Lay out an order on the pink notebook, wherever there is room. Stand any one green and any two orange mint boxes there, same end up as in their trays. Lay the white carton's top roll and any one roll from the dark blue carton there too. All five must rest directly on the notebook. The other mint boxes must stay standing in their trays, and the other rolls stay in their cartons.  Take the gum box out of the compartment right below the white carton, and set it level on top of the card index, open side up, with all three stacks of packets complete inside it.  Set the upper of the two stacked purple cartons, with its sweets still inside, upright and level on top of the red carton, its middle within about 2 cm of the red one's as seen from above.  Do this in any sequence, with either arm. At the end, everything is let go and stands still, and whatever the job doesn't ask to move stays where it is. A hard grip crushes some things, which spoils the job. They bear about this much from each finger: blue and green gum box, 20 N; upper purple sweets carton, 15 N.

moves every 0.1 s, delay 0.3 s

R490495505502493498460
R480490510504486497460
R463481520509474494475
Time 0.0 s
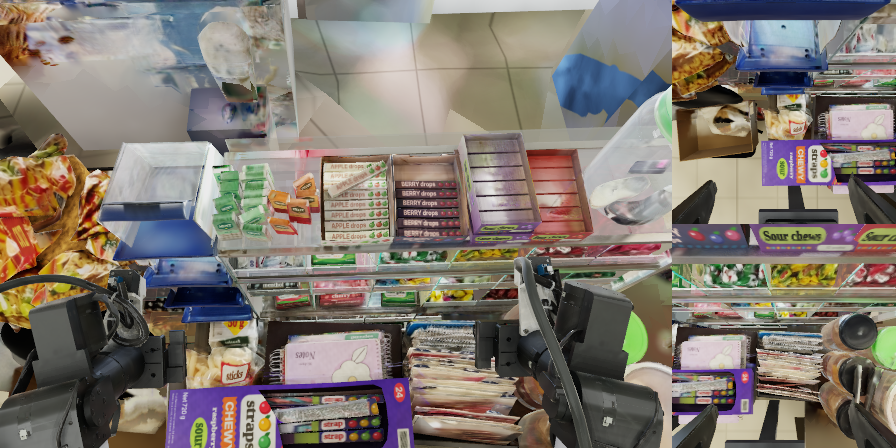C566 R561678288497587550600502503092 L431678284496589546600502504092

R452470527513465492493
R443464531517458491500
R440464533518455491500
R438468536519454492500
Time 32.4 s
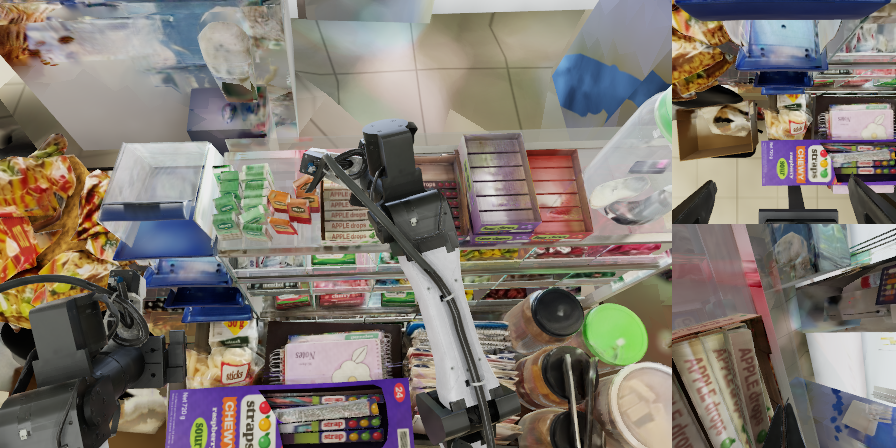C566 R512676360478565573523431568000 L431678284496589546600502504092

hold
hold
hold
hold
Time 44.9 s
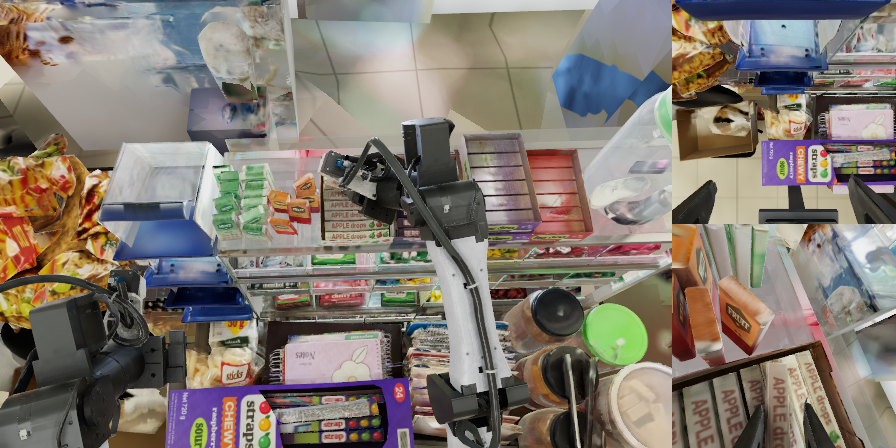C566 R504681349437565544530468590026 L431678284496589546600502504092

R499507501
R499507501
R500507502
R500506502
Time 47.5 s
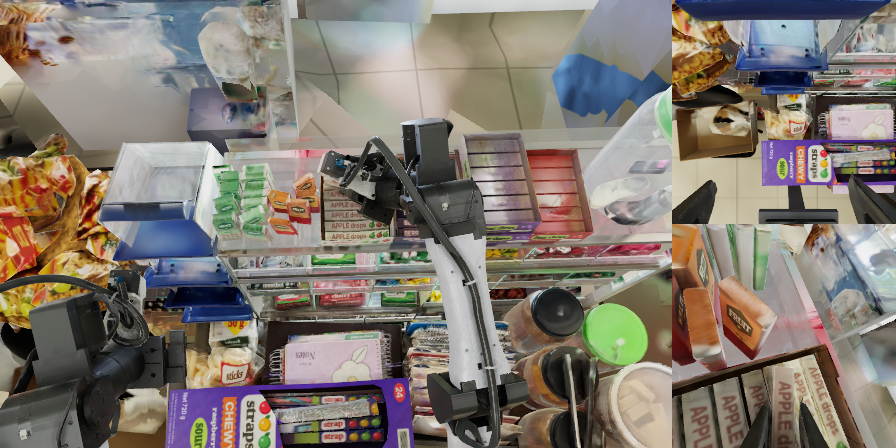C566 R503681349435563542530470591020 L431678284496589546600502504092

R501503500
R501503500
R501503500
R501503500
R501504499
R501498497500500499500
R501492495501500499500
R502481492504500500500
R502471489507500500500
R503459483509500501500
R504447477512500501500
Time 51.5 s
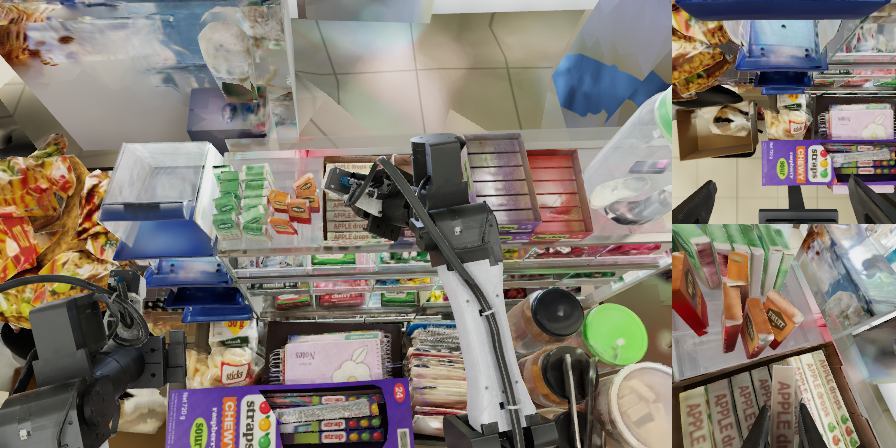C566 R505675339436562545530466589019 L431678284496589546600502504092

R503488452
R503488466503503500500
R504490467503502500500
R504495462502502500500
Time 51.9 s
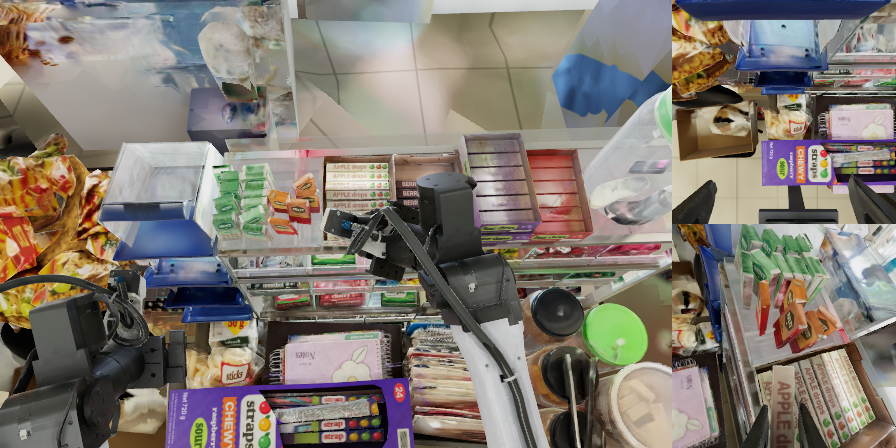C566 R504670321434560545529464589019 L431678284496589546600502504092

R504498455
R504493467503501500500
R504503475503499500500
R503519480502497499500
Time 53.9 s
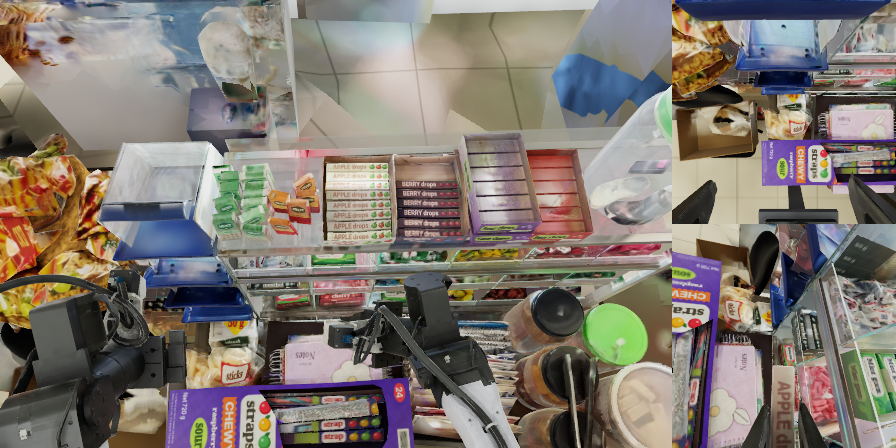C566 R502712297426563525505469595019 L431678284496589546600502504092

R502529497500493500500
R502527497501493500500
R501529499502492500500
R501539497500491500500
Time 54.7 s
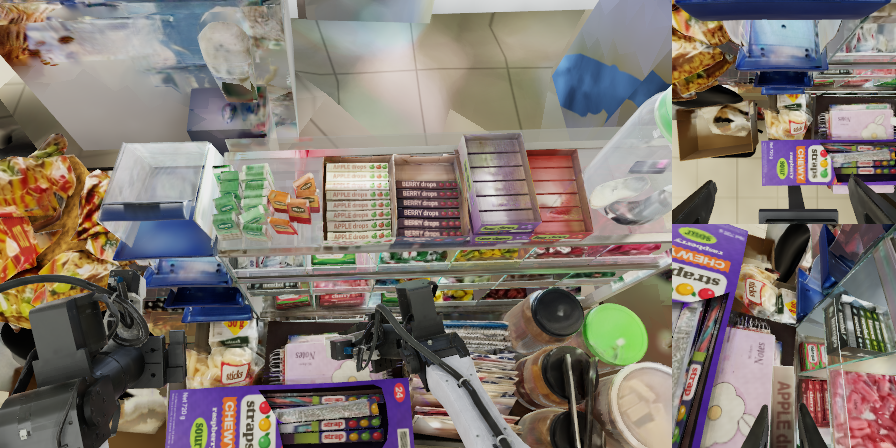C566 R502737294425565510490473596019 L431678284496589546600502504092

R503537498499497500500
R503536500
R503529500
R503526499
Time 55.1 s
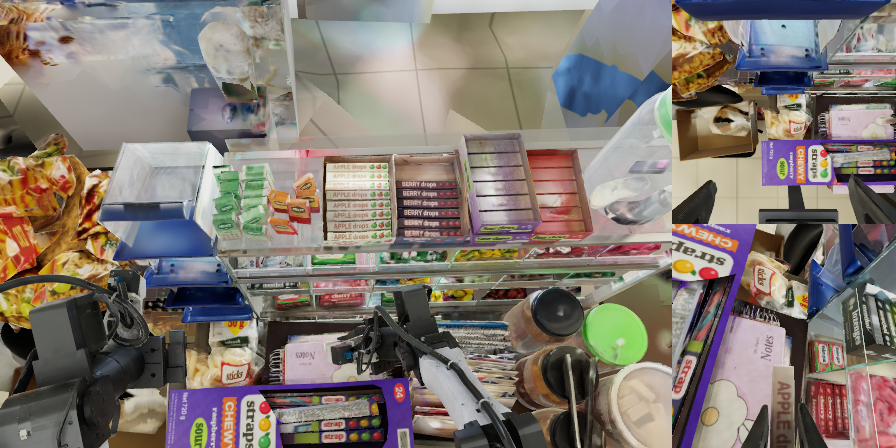C566 R501747295424564508486471595019 L431678284496589546600502504092

R503521501
R503520501
R503515500
R503512501
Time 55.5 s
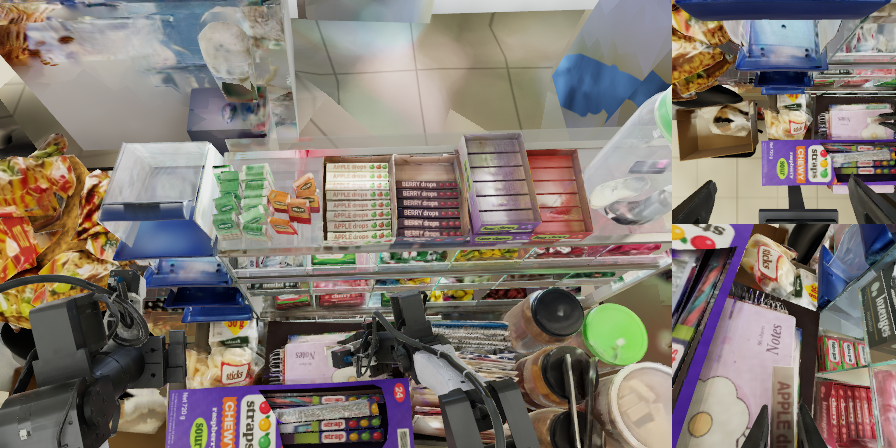C566 R501757295424564508485470594019 L431678284496589546600502504092

R503510503
R503510503
R503506502
R502504503
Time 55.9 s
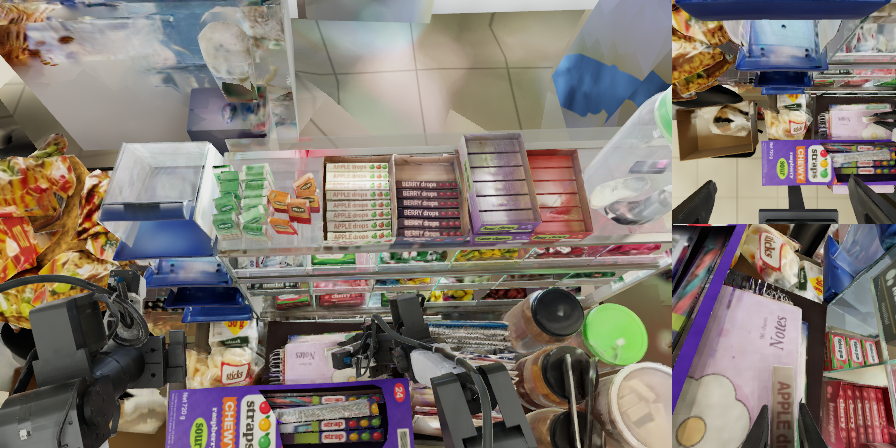C566 R502762295424565507485471595019 L431678284496589546600502504092

R502504504
R502507504
R502507504
R502504504
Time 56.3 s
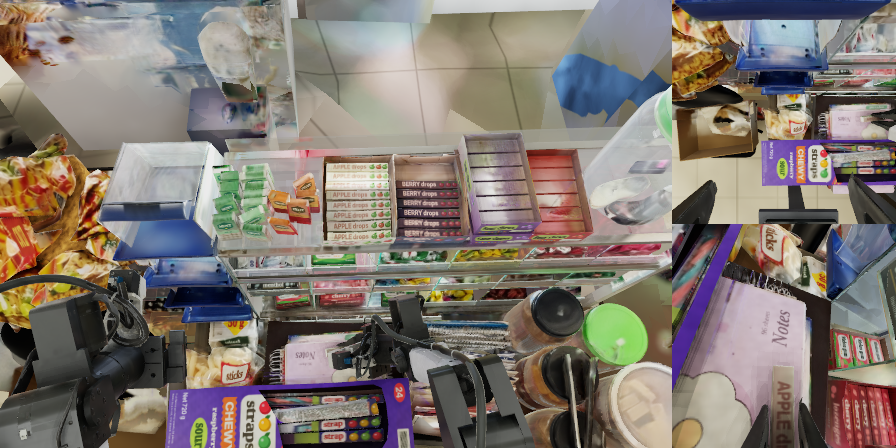C566 R502765295424565507485472595019 L431678284496589546600502504092

R503501504
R503500504
R503500504
R503500504
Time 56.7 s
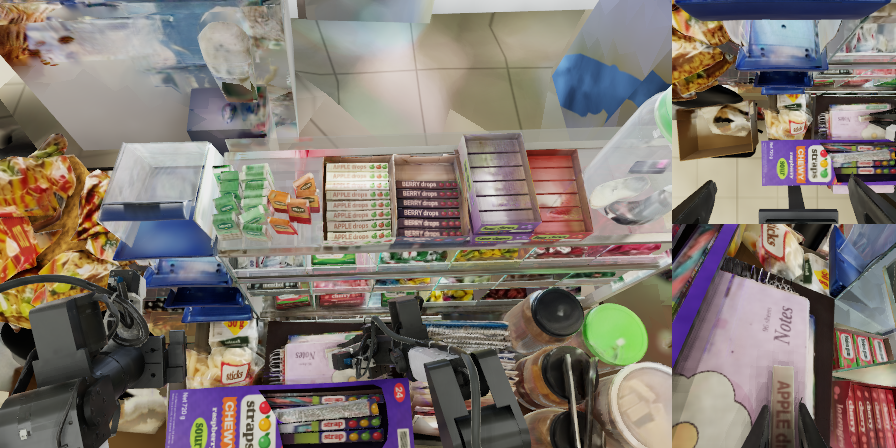C566 R501767295424564507485472595019 L431678284496589546600502504092

R503500504
R502500504
R501500504
R501500504
R501500504
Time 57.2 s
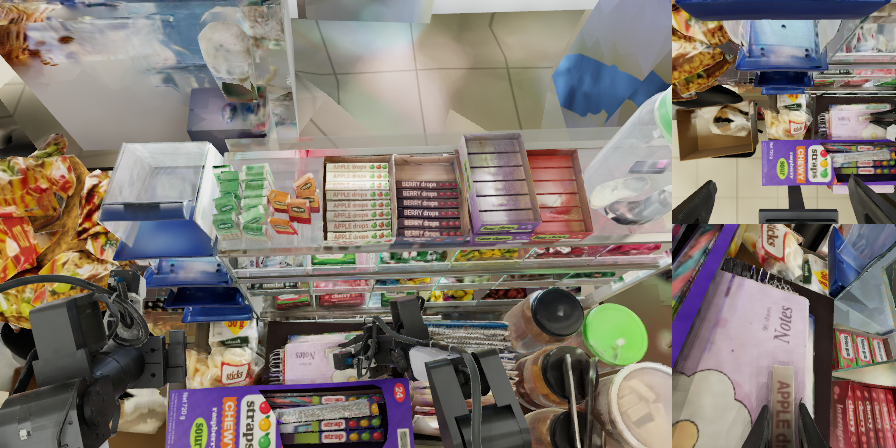C566 R502767296423564507485471595019 L431678284496589546600502504092

R501500503
hold
hold
hold
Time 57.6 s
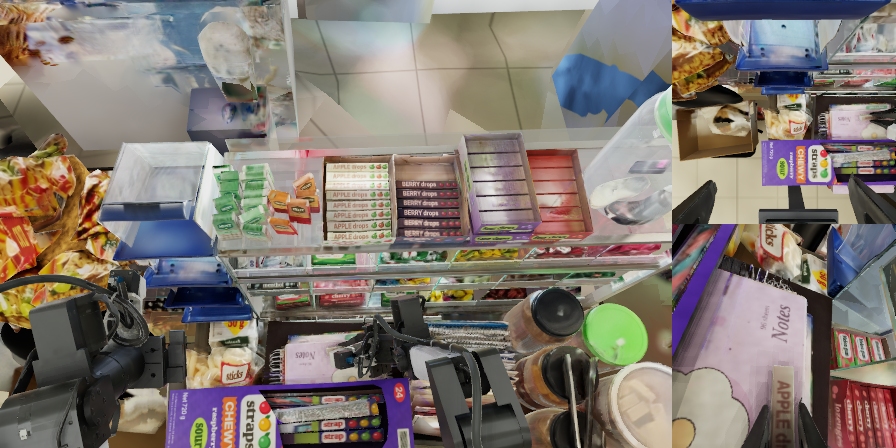C566 R502766296423564507485471594019 L431678284496589546600502504092

R500500501500500499514
R500500501500500500508
hold
hold
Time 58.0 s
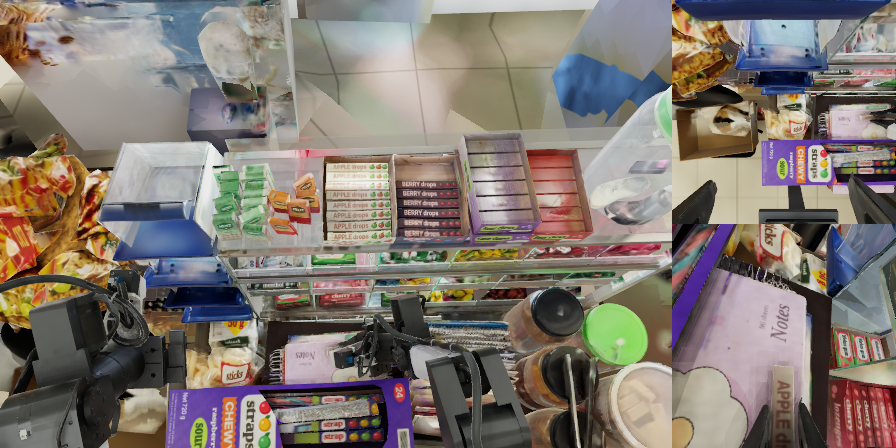C566 R502767296423564507485471595024 L431678284496589546600502504092

hold
hold
hold
R499493502502500501500
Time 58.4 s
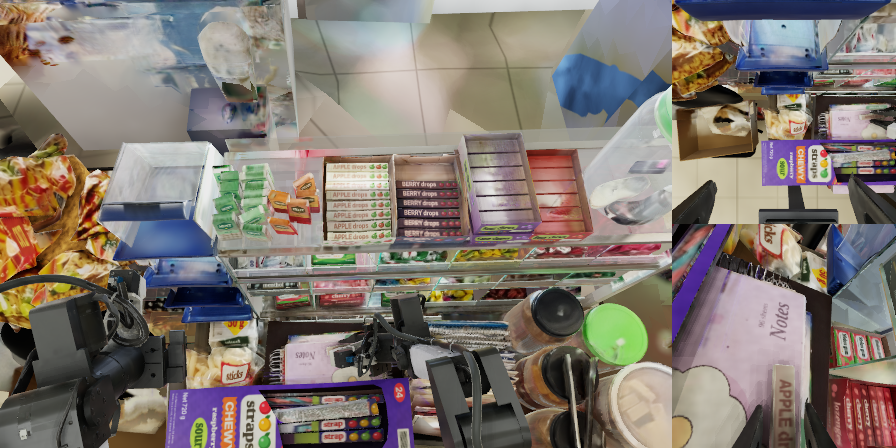C566 R502767297424564507485471595027 L431678284496589546600502504092

R499485504505500501500
R498477506507500502500
R498469508510500502500
R498462505508500502500
R499460500505500501500
R502451496502502500495
R504440497502505500495
R513431502502516499495
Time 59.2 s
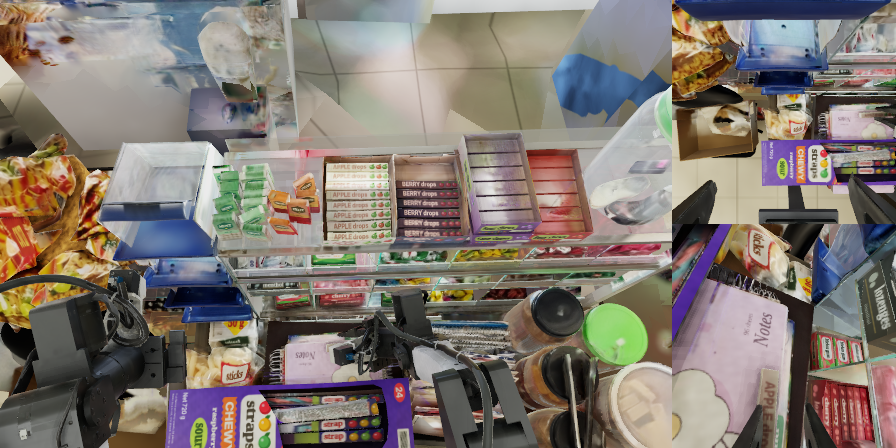C566 R502758299423563511485465593027 L431678284496589546600502504092

R522428507500527497500
R531432506495536495500
R536438503491542494500
R539439506491545494500
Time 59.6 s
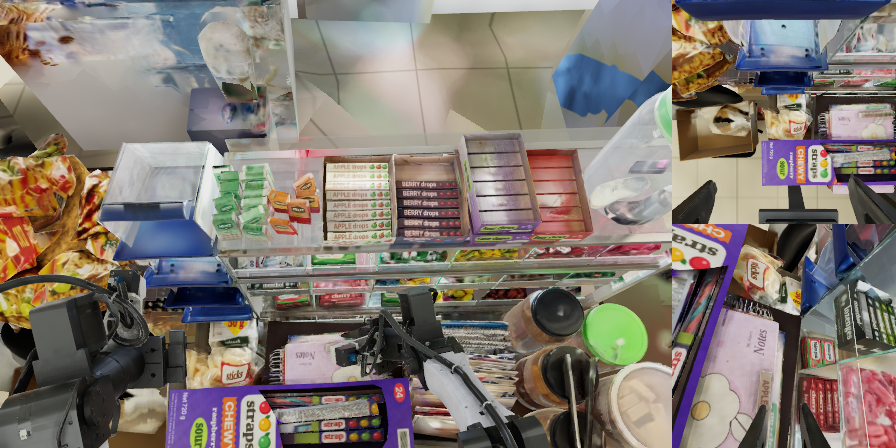C566 R505738297425564519494464593021 L431678284496589546600502504092

R540436509493547494500
R542435510494547494500
R542435510494547495500
R542434512496546498500
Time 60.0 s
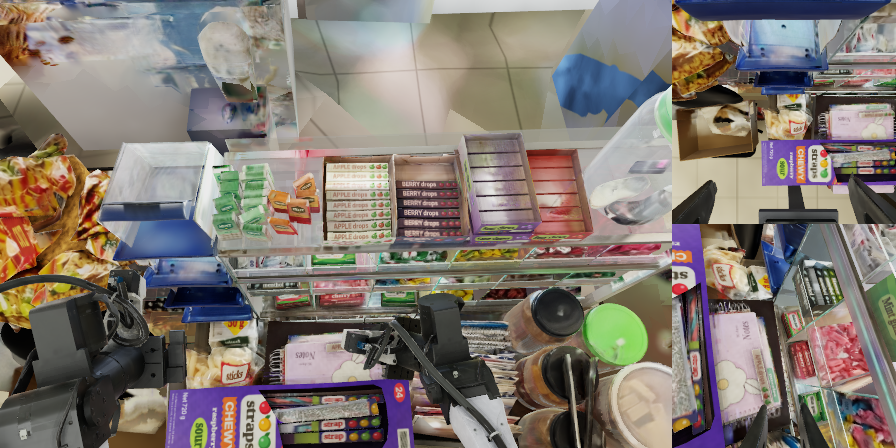C566 R516719295442572538528474592021 L431678284496589546600502504092

R541434513498546501500
R540434515501544505500
R541435519503543508500
R540439522504540513500
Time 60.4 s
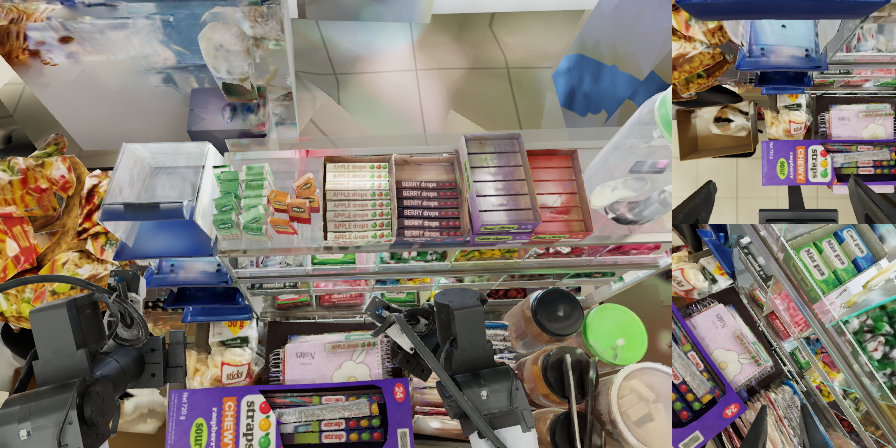C566 R528699296466579551562478575021 L431678284496589546600502504092

R538442523504538515500
R536442523505536517500
R533441523506535518500
R530451531506531517500
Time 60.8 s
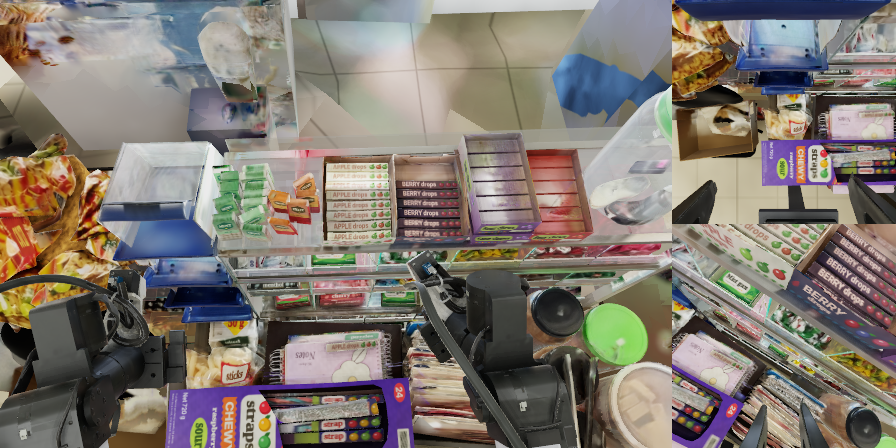C566 R539678303481574564588484544021 L431678284496589546600502504092

R526460539505527515500
R519481547502519511500
R513495551501513507500
R508505549500508504500
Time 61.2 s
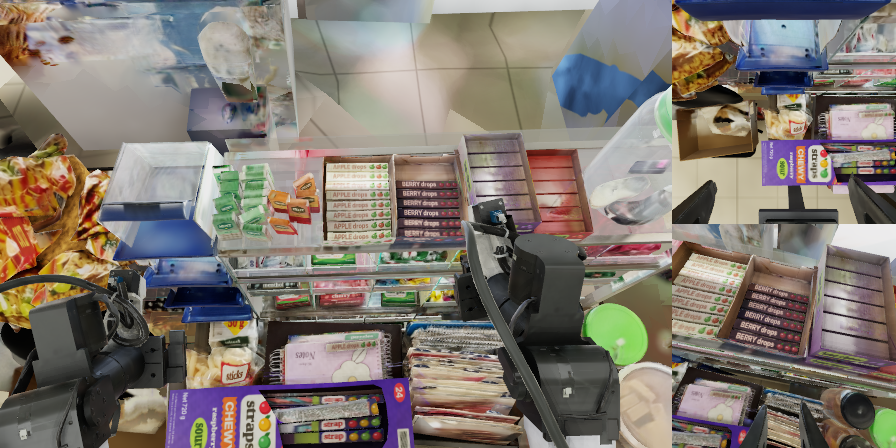C566 R547662312490568573598495518021 L431678284496589546600502504092

R506508546501505502500
R504507537502504501500
R503507529503504501500
R502501515503503500500
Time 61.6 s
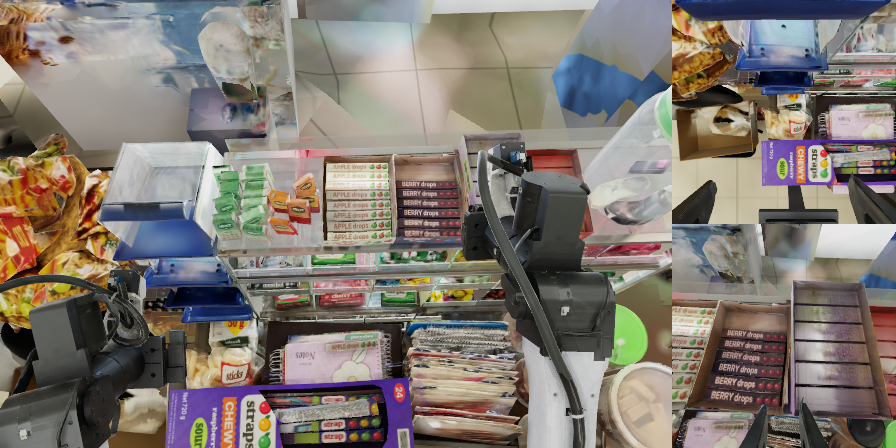C566 R551663332494568573600502507021 L431678284496589546600502504092

R502496505502503500500
R503495500502503500500
R502495500502503500500
R502496500501503500500
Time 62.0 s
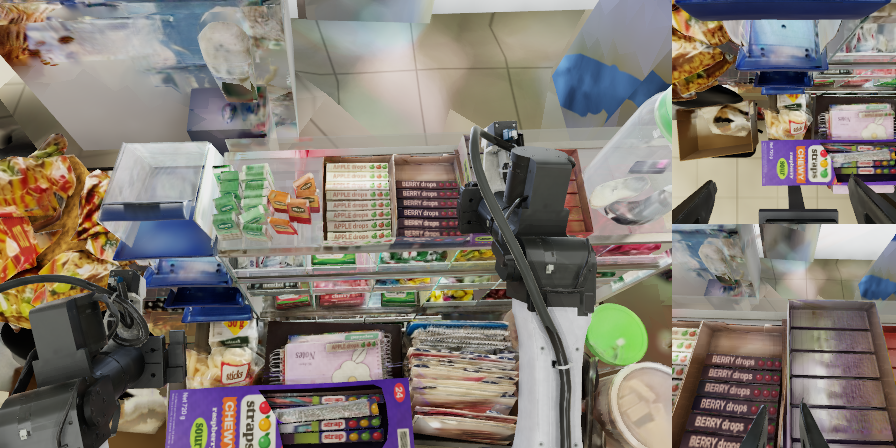C566 R551666339494567574600502507021 L431678284496589546600502504092

R502496500501503500500
R502496500
R501497500
R500497500
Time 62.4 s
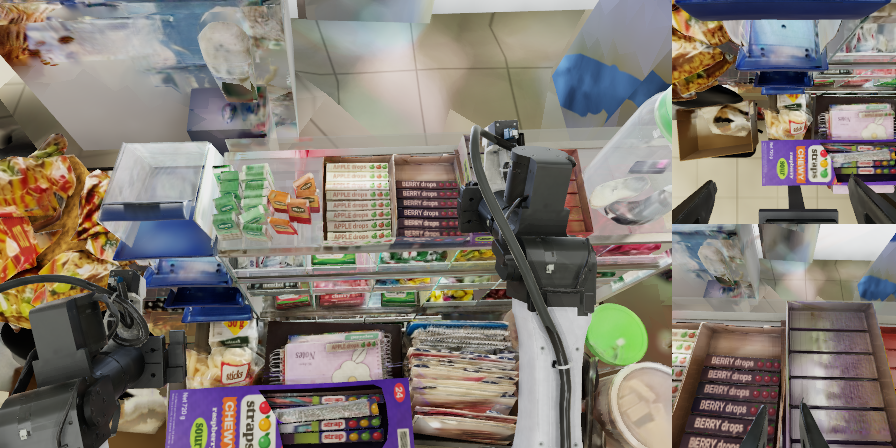C566 R552665339495567574600502505021 L431678284496589546600502504092

R499497499
R499497499
R498497499
R498497499
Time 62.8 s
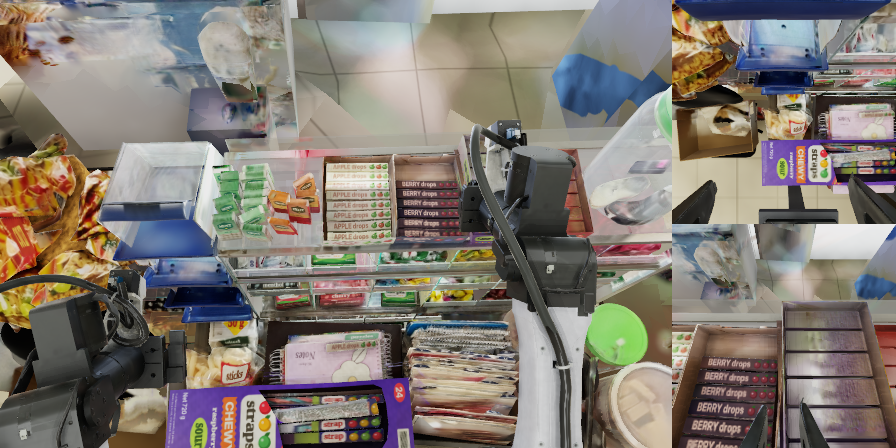C566 R553665339496567574600502503021 L431678284496589546600502504092

R499498500
hold
hold
hold
R499505506
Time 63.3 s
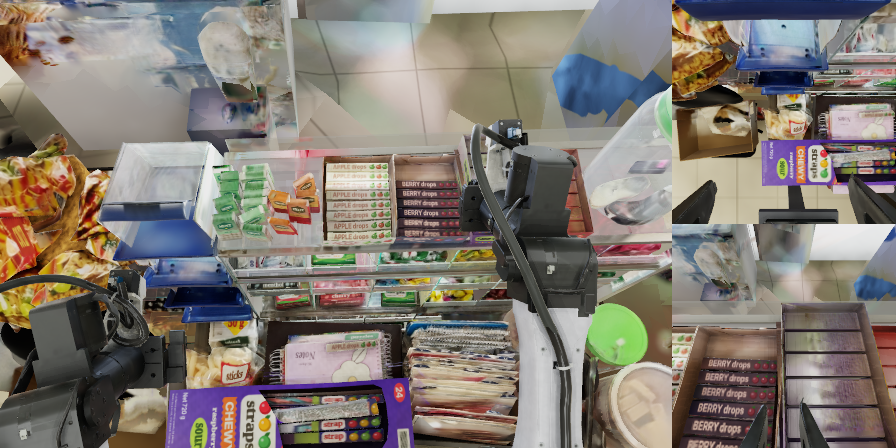C566 R553665339496566575600502503021 L431678284496589546600502504092

R499509511
R500512510
R500519511497500500500
R499523512496500500500
R499526512495500500500
R500528510494500500500
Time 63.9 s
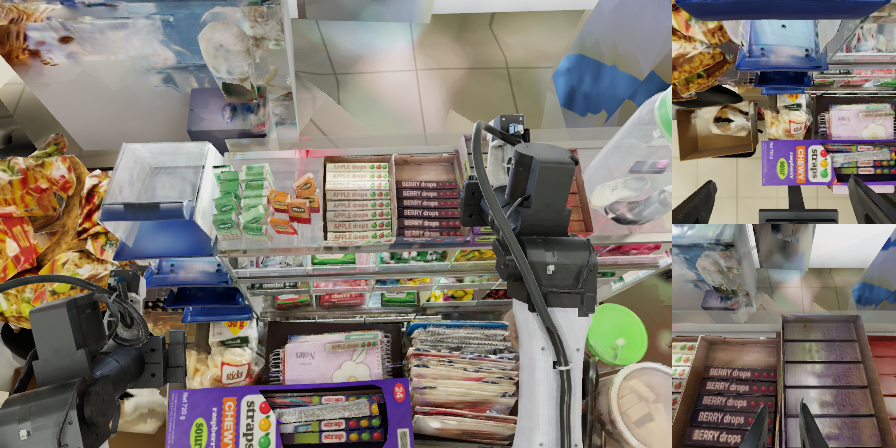C566 R553663342496563578600502503021 L431678284496589546600502504092

R500527509494500500500
R500526509494500500500
R499526509495500500500
R499525509495500500500
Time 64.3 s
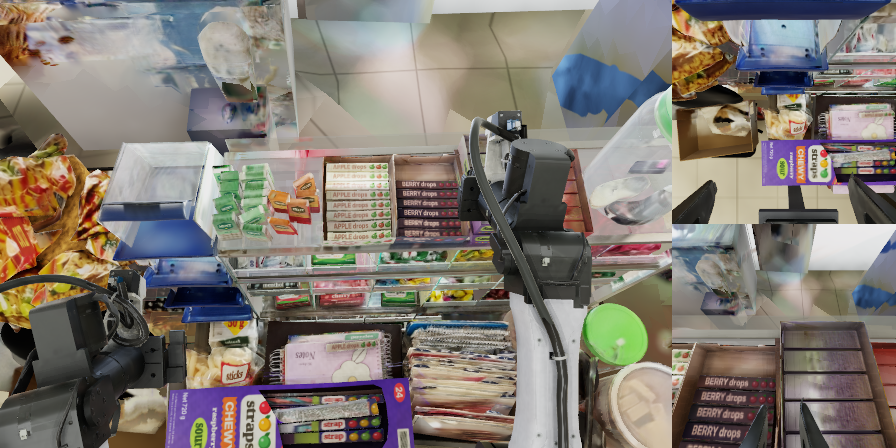C566 R553665345496563578600502503021 L431678284496589546600502504092

R500524506494500500500
R500521504494500500500
R500519504495500500500
R500517503495500500500
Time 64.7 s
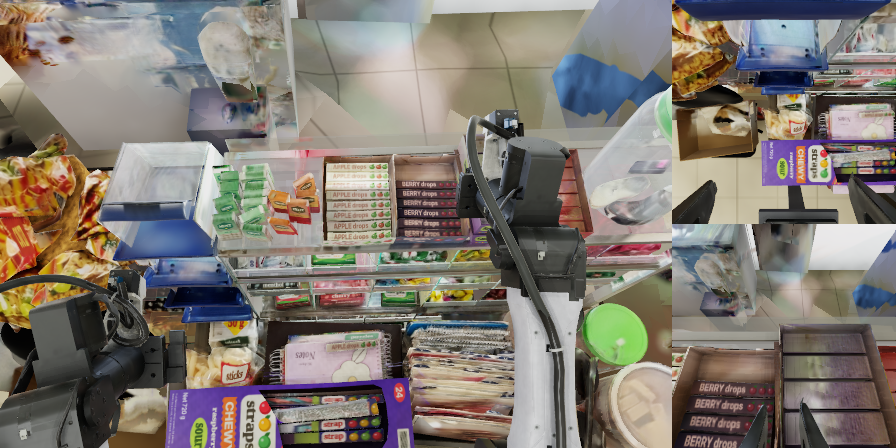C566 R553667347496563578600502503021 L431678284496589546600502504092

R500516502496500500500
R500515502496500500500
R500514501496500500500
R500511501497500500500
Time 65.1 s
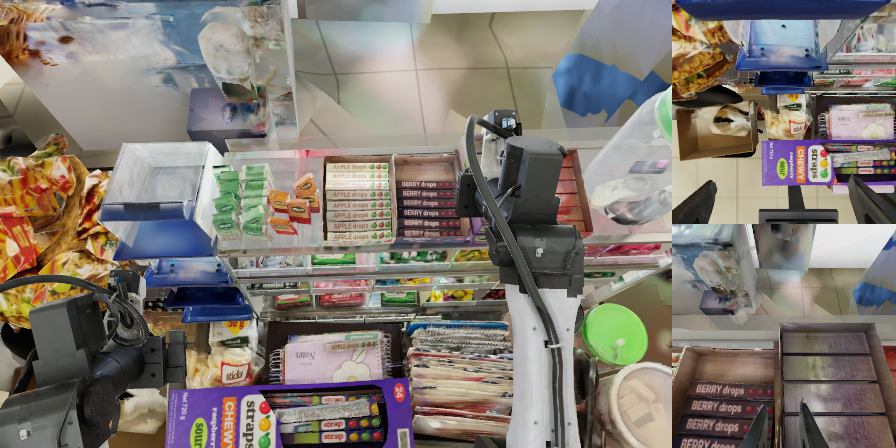C566 R553668347496564577600502503021 L431678284496589546600502504092

R500509500
R500505500
hold
hold
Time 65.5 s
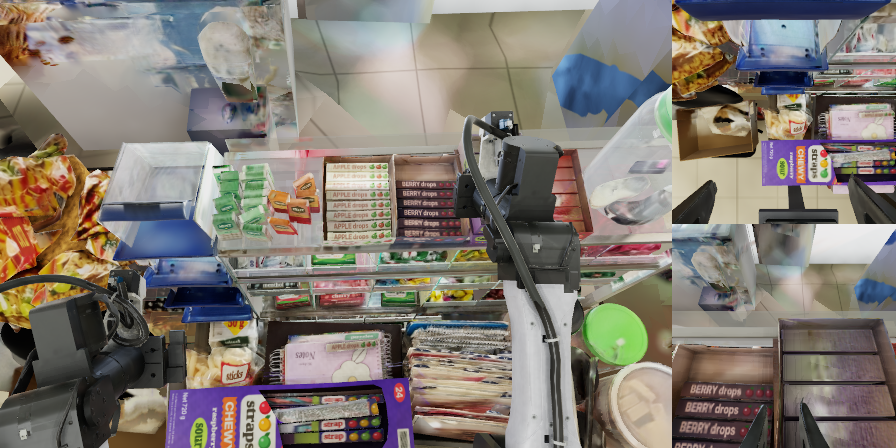C566 R553671347496566575600502503021 L431678284496589546600502504092

hold
R500500500500500500484
R500500500500500500484
R500500500500500500495
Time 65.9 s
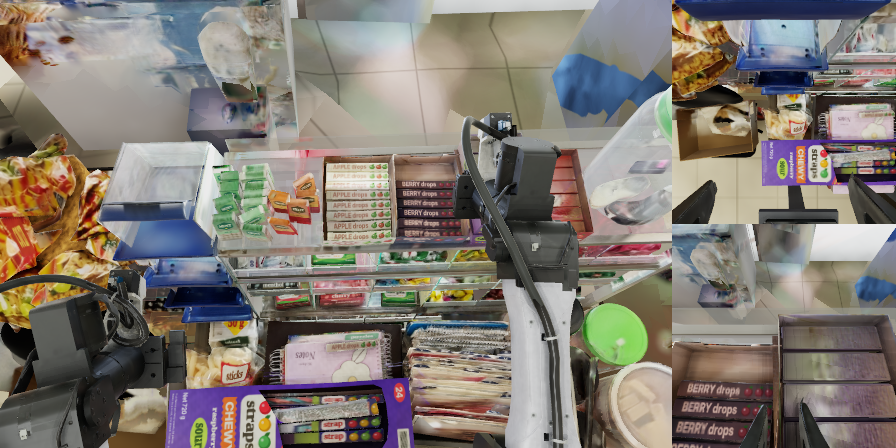C566 R553671347496566575600502503021 L431678284496589546600502504092

hold
hold
hold
R500495499
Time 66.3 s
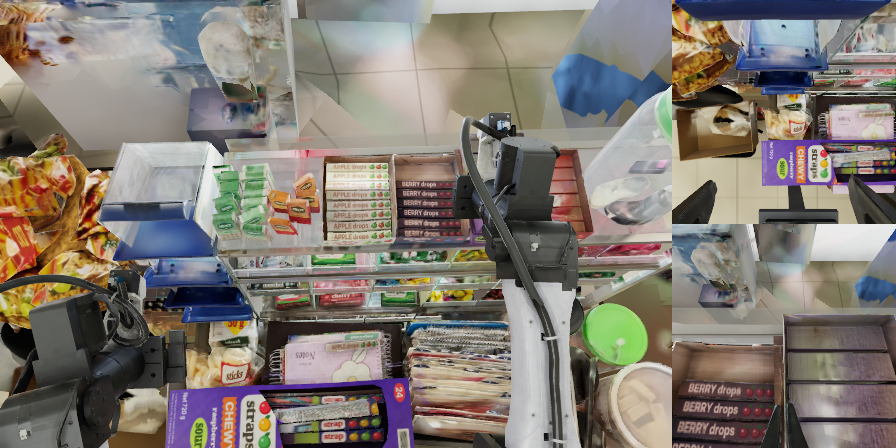C566 R552671347496566575600502504002 L431678284496589546600502504092

R500490499
R500485500
R501481501
R501481501503500500500
R501482501504500500500
R500483500505500500500
